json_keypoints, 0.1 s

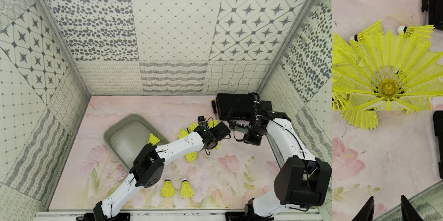R 329 -350 131, 23 0 -97, 88 -44 21, 38. L 356 -147 90, 58 -10 -81, 9 -98 19, 25. Camera -104 49 878, 64 0 -77, -1 -100 0
{"right": {"points": [301.1, -349.3, 248.2, 303.6, -337.2, 125.4, 354.2, -362.4, 137.5]}, "left": {"points": [286.5, -134.8, 186.5, 358.5, -169.1, 94.1, 354.4, -125.3, 85.5]}}

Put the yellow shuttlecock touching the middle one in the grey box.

{"right": {"points": [301.0, -349.3, 248.1, 304.0, -337.3, 125.4, 353.8, -362.1, 137.4]}, "left": {"points": [287.1, -133.9, 204.8, 361.1, -166.9, 114.7, 358.1, -133.9, 106.6]}}
